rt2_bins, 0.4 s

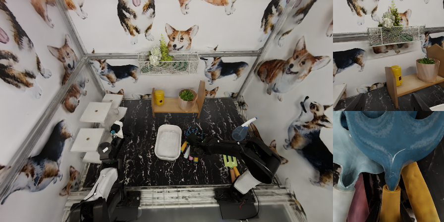R 242 -138 14, 29 -5 -96, -16 -99 0, 22. L 313 258 285, 91 -35 23, -34 -93 -10, 56. Camera -114 66 872, 64 -2 -76, -3 -100 0

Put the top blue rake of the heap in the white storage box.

0 128 128 170 127 127 127 255 128 128 128 128 128 128 96
